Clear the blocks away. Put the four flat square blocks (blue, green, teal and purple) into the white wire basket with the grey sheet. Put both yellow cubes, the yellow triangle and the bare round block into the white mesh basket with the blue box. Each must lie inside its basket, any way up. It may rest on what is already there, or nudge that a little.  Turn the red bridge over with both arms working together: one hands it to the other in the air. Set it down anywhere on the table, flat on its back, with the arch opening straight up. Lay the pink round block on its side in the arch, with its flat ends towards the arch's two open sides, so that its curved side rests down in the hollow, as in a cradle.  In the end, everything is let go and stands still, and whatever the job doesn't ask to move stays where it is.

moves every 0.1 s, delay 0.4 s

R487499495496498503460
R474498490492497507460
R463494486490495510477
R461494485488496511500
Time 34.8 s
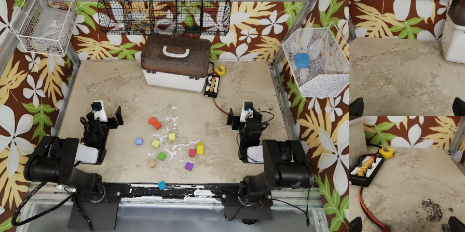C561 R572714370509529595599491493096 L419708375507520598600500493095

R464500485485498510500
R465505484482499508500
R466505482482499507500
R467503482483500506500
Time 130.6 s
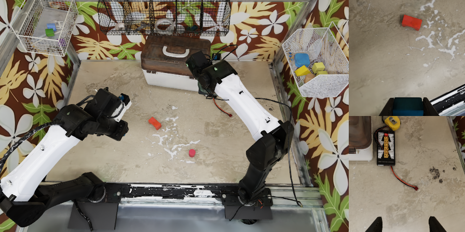C561 R535676372530582549595477480053 L444677337525591534587495450028

R452522491490478503500 L476463534515491499490
R452522491490478503500 L477461535516492500490
R451521491491478504500 L477459536517492500490
R450518492492479504500 L477458537518493501490
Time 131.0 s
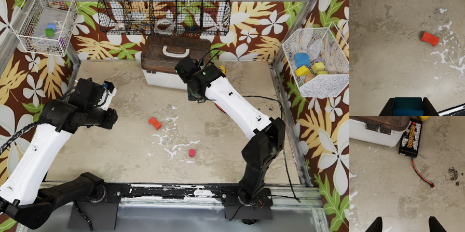C561 R523684370520587545597477500053 L435670345520587545593498463028

R449515492493479505500 L475458537518493502490
R449514493493479506500 L474457537519493502490
R451516492492479506500 L474456537519494503490
R451517491492479505500 L473455537519494504490
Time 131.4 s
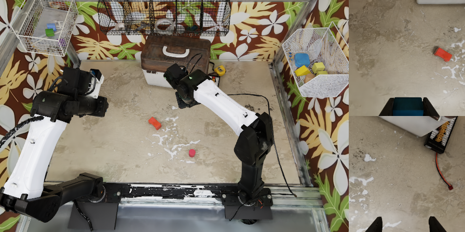C561 R513692368513591539596478519053 L428664352515584552596500473028

R451518491492480505500 L474454537519495504490
R451519490492480505500 L473454537519495505490
R452520489492480506500 L473453536519496506490
R454520489492480506500 L473453536519496506490
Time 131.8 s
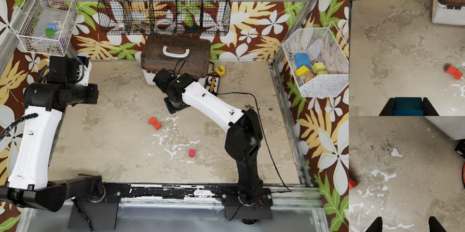C561 R500700367504595532591483539053 L419657363507579561599503484028

R458519490492481506500 L472452536519496506490
R460518491493482506500 L471451536519496507490
R463518491493483506500 L472450535519496507490
R468515491494485505500 L472449535519497508490
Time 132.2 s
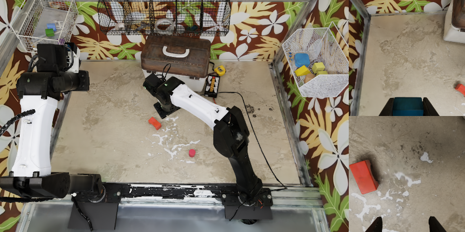C561 R488709366498597524583489554053 L411650373500574568599507492028

R471513491495487505500 L471449534519497509490
R474511491496489505500 L471450534519497509490
R479505492497491505500 L471451535519497509490
R482501493497492505500 L471451536519497510490
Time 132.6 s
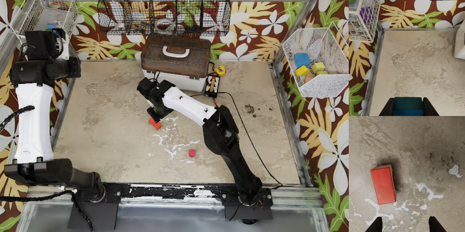C561 R480717365493598517575494565053 L403643383494568573599511498028

R485498495498494505500 L471451536520497510490
R486496495498495505500 L471453537520497511490
R488496495499495504500 L471454537521498511490
R489496495499496503500 L472453538522498511490
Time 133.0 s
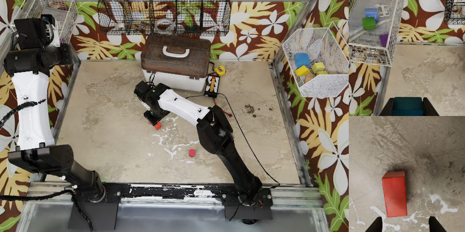C561 R477722364491599513571497570053 L395637393487561578599516504028

R490496495499496503500 L472454539522498512490
R490496495498496503500 L472453540523498512490
R490496495498496503500 L473453540524498513490
R491496495499497503500 L473454540524498513490
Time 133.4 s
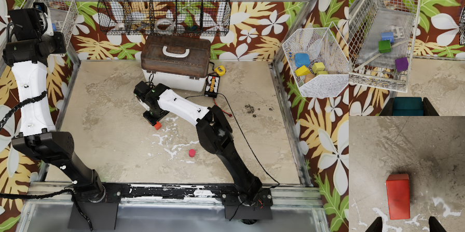C561 R476722364490599513571498571053 L388634403482554582598520508028

R496498495499498501500 L474454540525498513490
R499499496 L474452540526498513490
L474460537523497512490
L473466534519497511490
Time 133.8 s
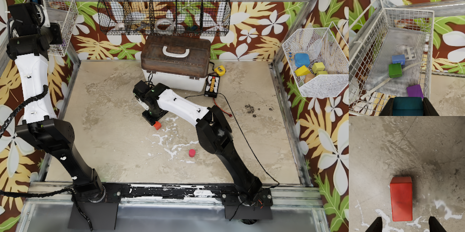C561 R474721364487598513569500572053 L380633418477544587596525513028

L475470529517497510490
L482467517515498509490
L487474507510498507490
L491475501508499506490
